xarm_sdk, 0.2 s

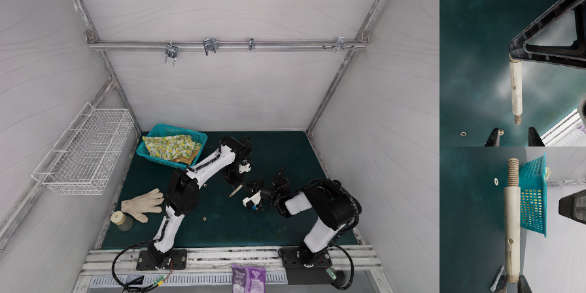R 299 -65 85, 47 84 -27, 26 16 95, 10. L 272 -7 133, -15 -8 -99, -75 -65 17, 25. Camera -126 68 882, 65 -2 -76, -2 -100 1
right.set_servo_cartesian([299.1, -65.1, 84.7, 105.8, -8.4, 148.2])
right.set_gripper_position(92)
left.set_servo_cartesian([271.7, -6.7, 133.4, 170.4, 2.0, -49.5])
left.set_gripper_position(224)

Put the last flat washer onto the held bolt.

right.set_servo_cartesian([299.4, -69.5, 88.2, 107.2, -17.6, 148.4])
right.set_gripper_position(0)
left.set_servo_cartesian([290.9, 32.1, 131.3, 172.5, 1.6, -57.5])
left.set_gripper_position(234)
